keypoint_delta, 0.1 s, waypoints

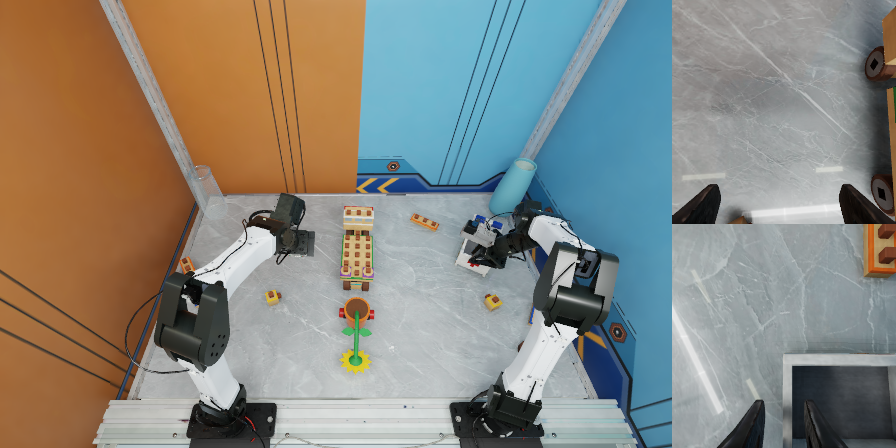R 409 795 547, -44 86 26, 48 -2 88, 29. L -127 735 548, 4 86 51, 100 -1 -7, 85. Camera 871, -1 76 65, 100 1 0

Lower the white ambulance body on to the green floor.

R500513503499501492506504499 L501500501493501501502499499
